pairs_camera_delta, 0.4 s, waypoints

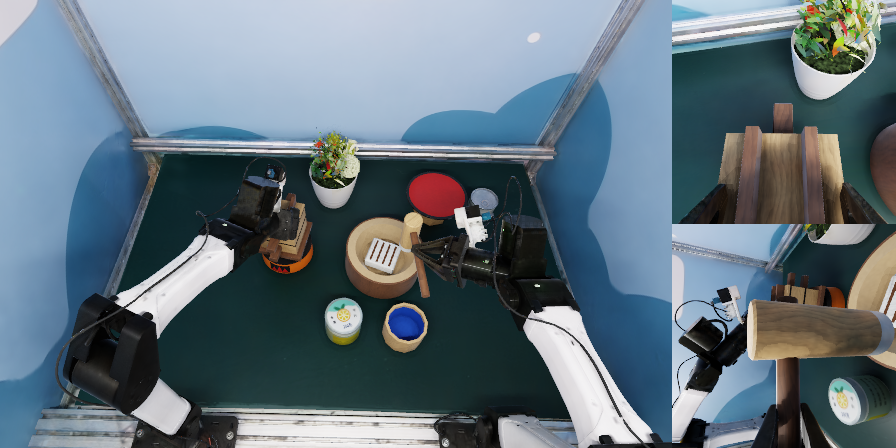R 160 53 742, -84 -19 51, 37 50 78, 15. L -129 -25 889, 17 -23 96, 97 20 -13, 74. Camera 901, 1 -56 -83

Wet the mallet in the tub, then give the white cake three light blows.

R: position x=+11 y=+60 z=-12 rotation rx=-2.9 ry=-4.3 rz=-5.3 grip=-15 | L: position x=-4 y=-15 z=-52 rotation rx=+1.4 ry=+0.8 rz=-0.5 grip=+1
